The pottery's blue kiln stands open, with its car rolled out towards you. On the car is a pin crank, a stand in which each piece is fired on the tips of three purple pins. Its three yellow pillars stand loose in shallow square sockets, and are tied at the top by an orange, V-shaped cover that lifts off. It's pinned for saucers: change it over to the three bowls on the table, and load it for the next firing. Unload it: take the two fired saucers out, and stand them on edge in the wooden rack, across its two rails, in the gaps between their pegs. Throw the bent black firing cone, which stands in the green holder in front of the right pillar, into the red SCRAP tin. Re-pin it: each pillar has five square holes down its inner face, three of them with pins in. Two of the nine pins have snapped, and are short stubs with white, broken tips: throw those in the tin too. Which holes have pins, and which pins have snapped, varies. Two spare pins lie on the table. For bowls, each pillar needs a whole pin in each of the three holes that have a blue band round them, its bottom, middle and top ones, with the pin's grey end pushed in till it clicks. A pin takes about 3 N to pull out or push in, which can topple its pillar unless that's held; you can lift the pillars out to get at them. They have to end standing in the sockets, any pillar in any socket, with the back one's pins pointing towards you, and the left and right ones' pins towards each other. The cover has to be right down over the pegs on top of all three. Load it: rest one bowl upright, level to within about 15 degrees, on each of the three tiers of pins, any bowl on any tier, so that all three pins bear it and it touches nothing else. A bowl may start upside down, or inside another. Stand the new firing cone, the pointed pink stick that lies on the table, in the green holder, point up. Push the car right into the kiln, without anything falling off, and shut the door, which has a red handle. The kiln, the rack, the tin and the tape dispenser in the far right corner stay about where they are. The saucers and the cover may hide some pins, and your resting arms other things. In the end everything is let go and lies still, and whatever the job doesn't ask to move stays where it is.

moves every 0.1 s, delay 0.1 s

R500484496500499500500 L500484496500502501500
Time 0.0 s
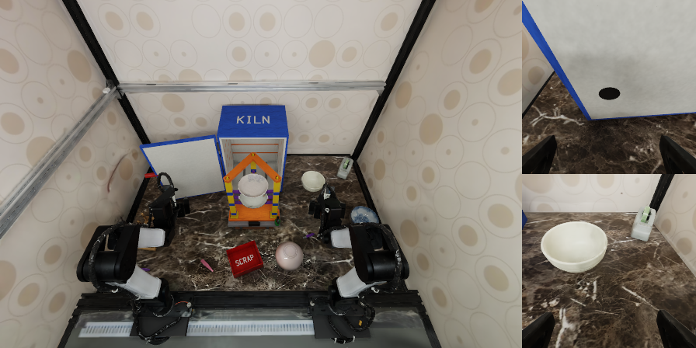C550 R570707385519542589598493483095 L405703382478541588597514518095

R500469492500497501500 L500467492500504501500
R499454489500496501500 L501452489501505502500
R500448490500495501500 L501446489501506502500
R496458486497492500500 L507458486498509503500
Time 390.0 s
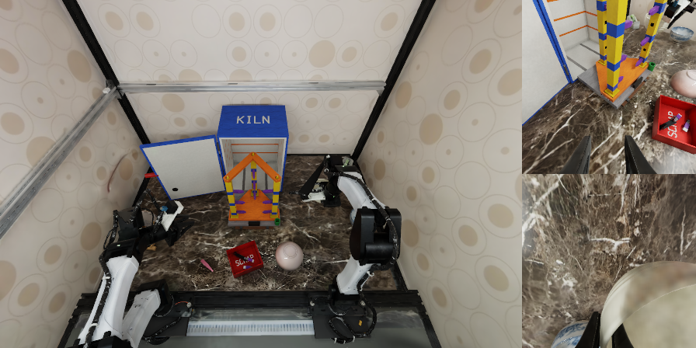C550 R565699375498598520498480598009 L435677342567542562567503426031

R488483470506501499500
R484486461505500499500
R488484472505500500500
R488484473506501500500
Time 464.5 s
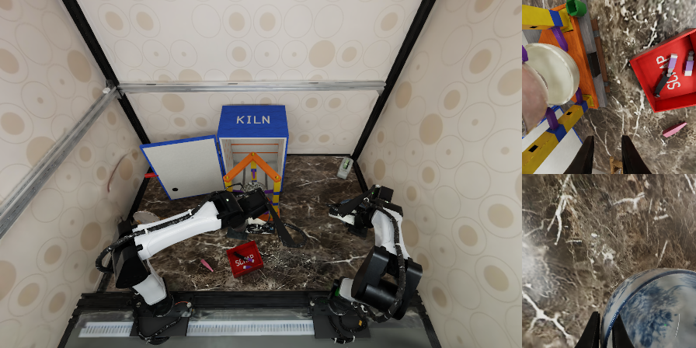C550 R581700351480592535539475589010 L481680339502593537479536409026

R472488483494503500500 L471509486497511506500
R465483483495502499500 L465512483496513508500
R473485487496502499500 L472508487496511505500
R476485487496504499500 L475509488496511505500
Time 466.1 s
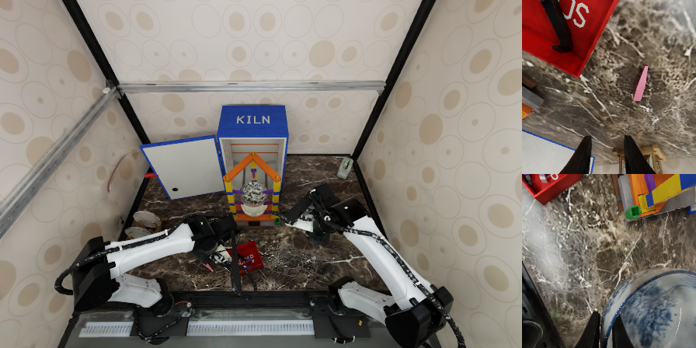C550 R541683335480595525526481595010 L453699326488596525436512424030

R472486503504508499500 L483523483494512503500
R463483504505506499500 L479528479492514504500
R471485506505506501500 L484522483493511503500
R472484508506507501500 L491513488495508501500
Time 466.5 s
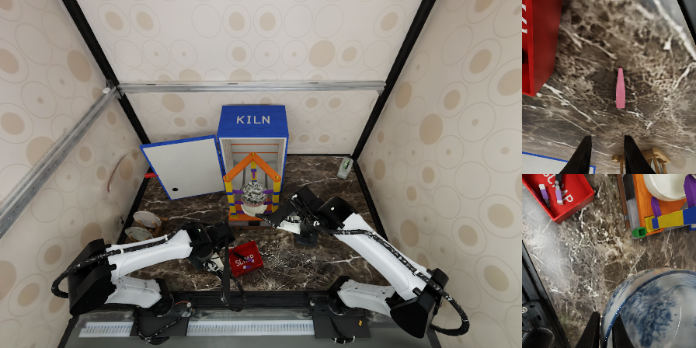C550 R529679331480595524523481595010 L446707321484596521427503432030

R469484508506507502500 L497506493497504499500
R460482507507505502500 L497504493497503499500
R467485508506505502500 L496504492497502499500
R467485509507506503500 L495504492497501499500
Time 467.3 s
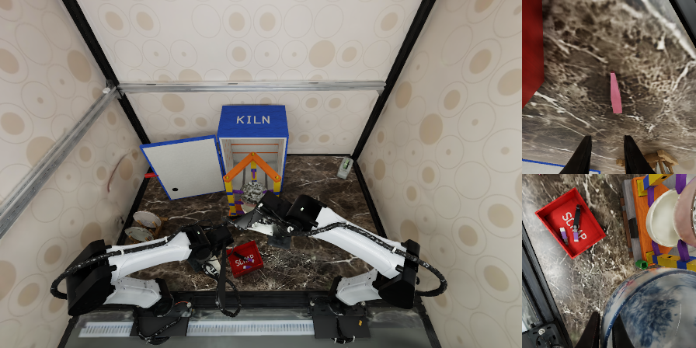C550 R509675329479594526522478595010 L446708321485596522423503436031

R462483511508504506500 L495504492496500500500
R457482509508503506500 L494503492496500500500
R465485509507504506500 L494503492497500500500
R470486514507504505500 L494503492497500500500
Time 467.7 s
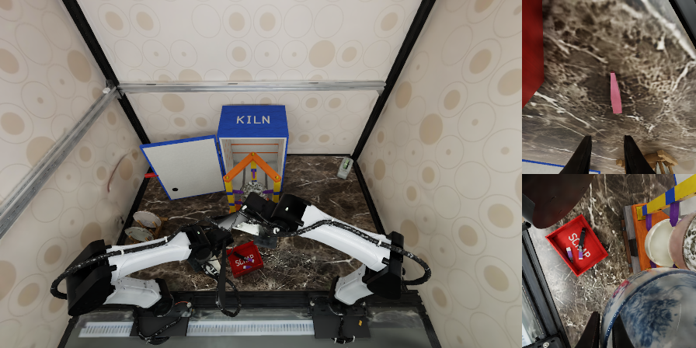C550 R498672329475593528521477595010 L446708321485597522423503436031

R474487517507505505500 L495504491497500500500
R474486518507504505500 L495504491497500500500
R477488516507503505500 L495503492497500500500
R482489517507503504500 L494503492497500500500
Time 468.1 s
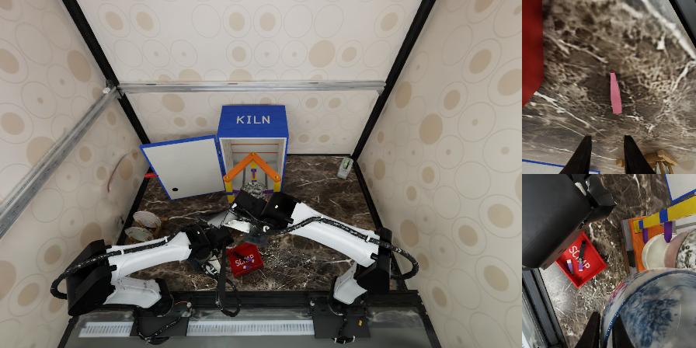C550 R491670330473592529522476595010 L446708321485597521424503436031

R486490518506503504500 L494503492497500500500
R488491519506503503500 L495503491497500500500
R490491521506503503500 L495503491497500500500
R490492522506503503500 L495503492497500500500
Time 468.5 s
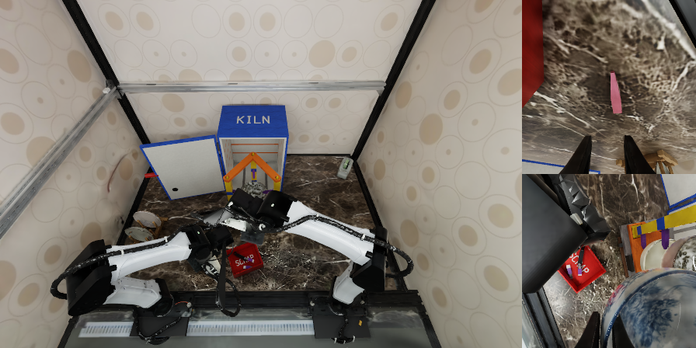C550 R488670332472591530522476594010 L446708321485597521424503436031

R491492523506503503500 L494503492497500500500
R491492519506502503500 L494503492497500500500
R491491515506502504500 L495503491497500500500
R491491513505501504500 L495504491497500500500
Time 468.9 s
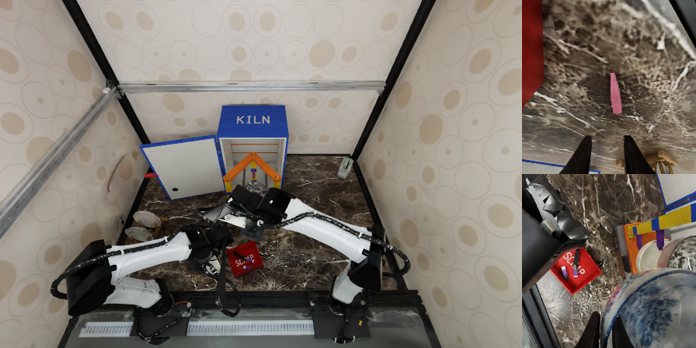C550 R488670334473591531523475594010 L446708321485597521424503436031

R491491513505502504500 L495503492497500500500
R492491512505502503500 L494503492497500500500
R492491512505502503500 L494504492497500500500
R492491512505502503500 L495503491497500500500
R492492512505502503500 L495503491497500500500
R492492512505502503500 L495503492497500500500
R492492512505502503500 L494503492497500500500
R492492512505502503500 L494503492497500500500
R492492512505502503500 L495503491497500500500
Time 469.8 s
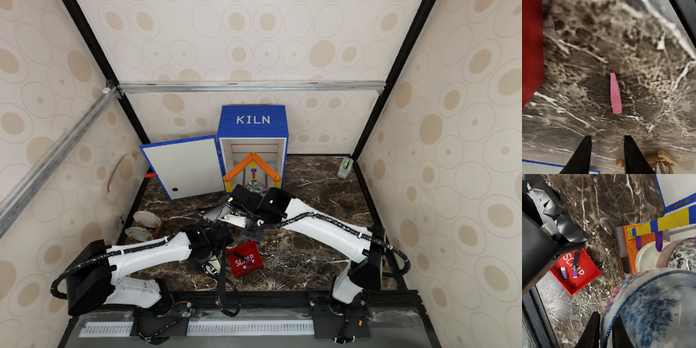C550 R488670335472591531523475594010 L446708321485597521424503436031

R493493511505502503500 L495503491497500500500
R496495509504502502500 L495503492497500500500
R498497506503501501500 L494503492497500500500
R500498504 L494503492497500500500
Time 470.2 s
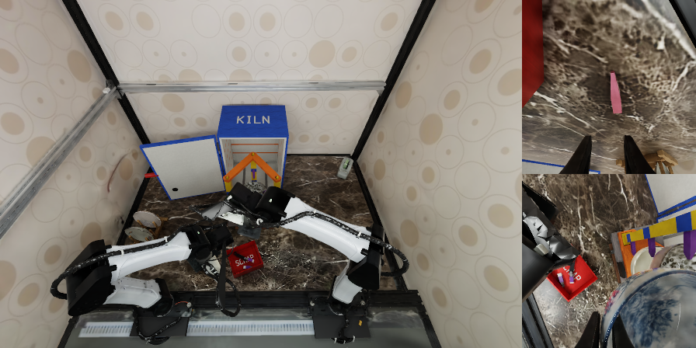C550 R486668336470589534524473593010 L446708321485597521424503436031

R500498504 L494504492497500500500
R500499503 L495503491497500500500
R500499503 L495503491497500500500
R500499503 L495503491497500500500
R501499503 L494503492497500500500
R501499503 L494503492497500500500
R501499503 L495503493497500500500
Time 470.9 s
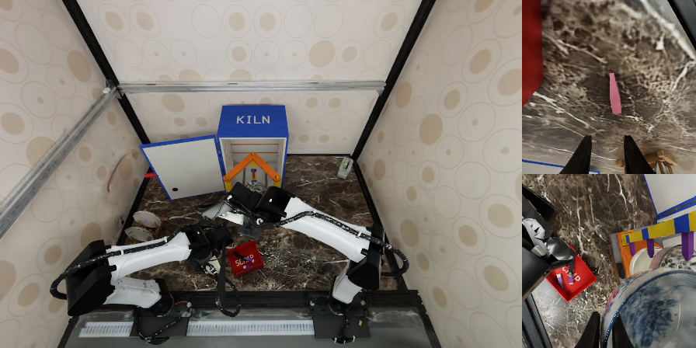C550 R486668337470589534524473593010 L446708321485597521424503436031

R500499503 L496503493497500500500
R500499502 L496503493497500500500
R500499502 L496503493497500500500
R500499502 L495503493497500500500
R500499510 L495510494
R500499519 L496517496
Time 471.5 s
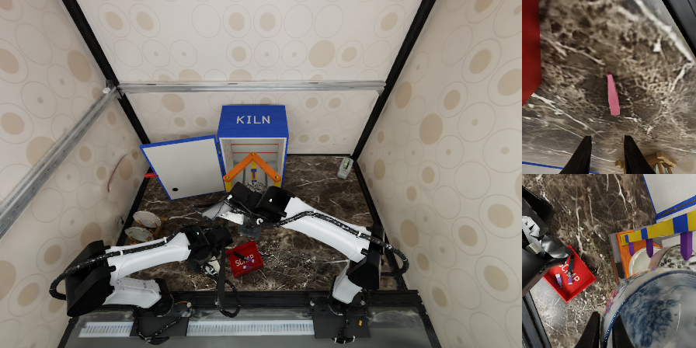C550 R486668337470589535525472593010 L445709320486597520424502436031

R500499525500499500500 L498522498
R499499526 L500524499
R497499523499496501500 L501522500
R496498521499495501500 L502520501
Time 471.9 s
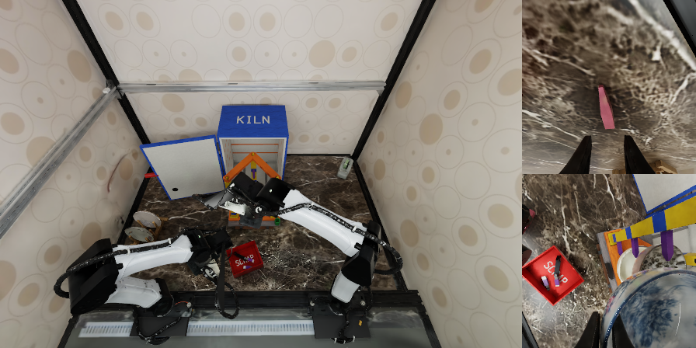C550 R487668346472589536526471592010 L444714320484597519424500435031

R495498521499495501500 L502518501
R495498521499495501500 L502518500
R496499520499495501500 L501513499
R497500519499495501500 L501508499
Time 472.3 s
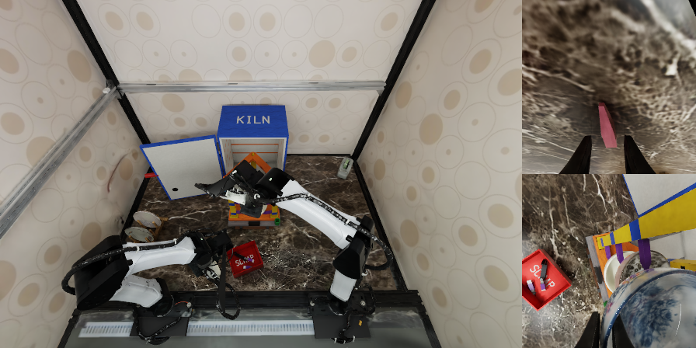C550 R487667355471589536525470592010 L444720320485597519424501435031

R497501517499495501500 L501504499
R497501515498496501500 L499504498
R496501512498496501500 L498504498
R496501509498497501500 L498504497
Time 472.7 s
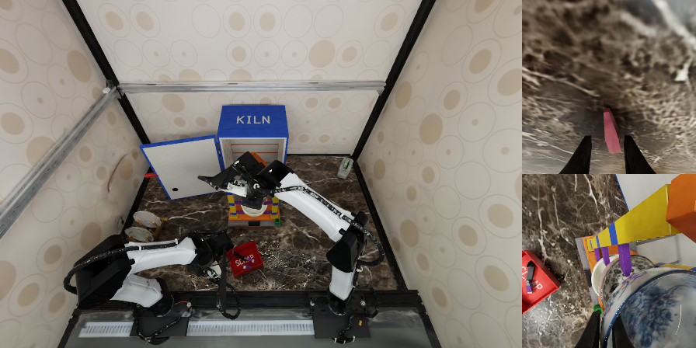C550 R487668362470588536523470593010 L445720320486597520424503435031

R497502503498497501500 L497504497
R497503501498497501500 L497504496
R497503502498498501500 L497504496
R497503502 L497504496
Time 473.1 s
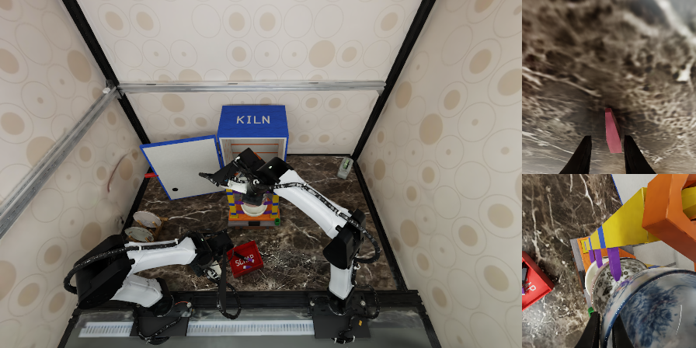C550 R487668365470588536522470593010 L445720321486597520424503435031

R496504502 L497504496
R496505501 L497504496
R496506500498498502500 L497503497
R496508500498498502500 L499502498
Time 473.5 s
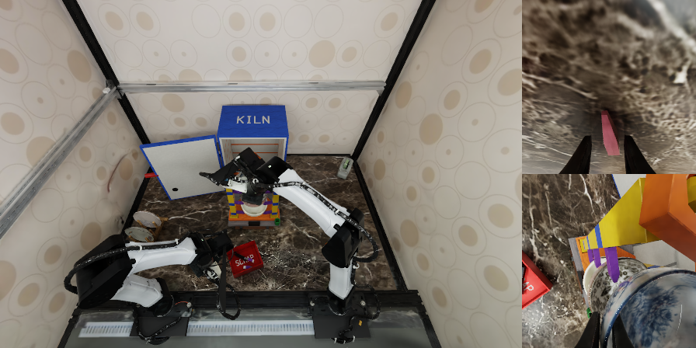C550 R487669366471589536521470593010 L445721320486597519424502435031

R496508499
R497509497
R497507497
R497507496
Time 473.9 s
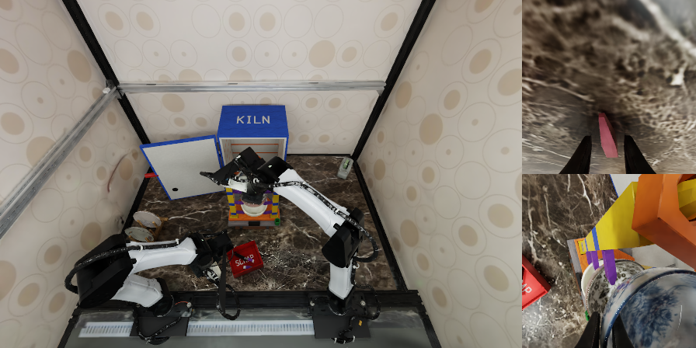C550 R487669367470588536521469593010 L445721320486597519424501435031

R497507496
R497507496
R497507496
R498507496
R498507496
R498506497
R499505497
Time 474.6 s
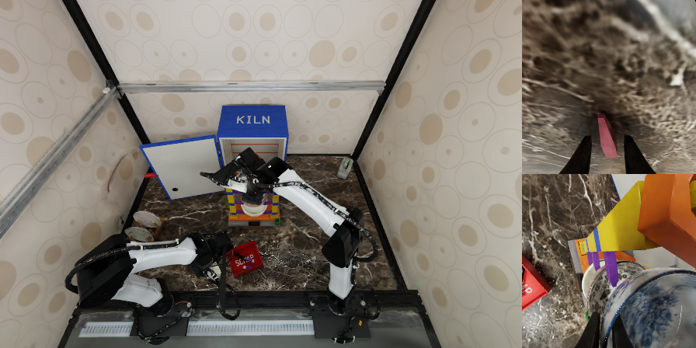C550 R487670366469588536521470593010 L445721320486597519424501435031

R499505497
R499505497
R499505497
R499505497
R499504497
R500503497
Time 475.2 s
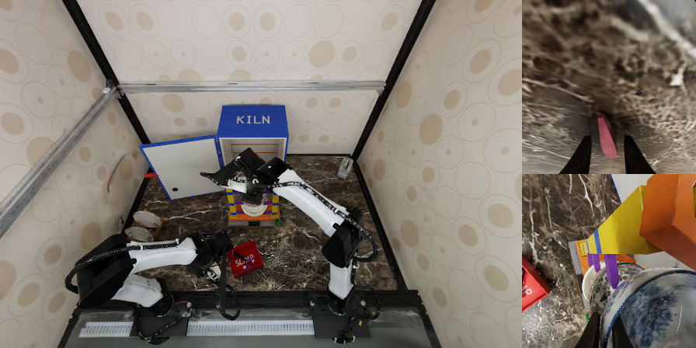C550 R486670366468588535521470593010 L445721320486597519424501436031

R501503497
R502503497
R502503497
R502503498
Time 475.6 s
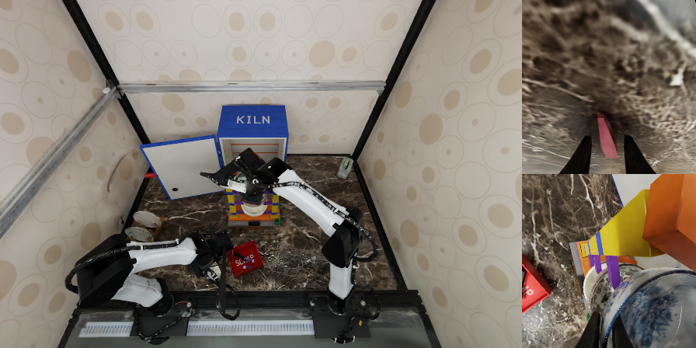C550 R486670366468588535521471593010 L445721320486597519424501436031

R502503498
R502503497
R502503497
R502503497
R502502498 L499501501
R501501499499500499500 L499503501
R501501500 L500504501
R501500501500500500500 L501504501
R500500501500500500518 L501503501500499500494
R500500501500500500518 L501501501501499500494
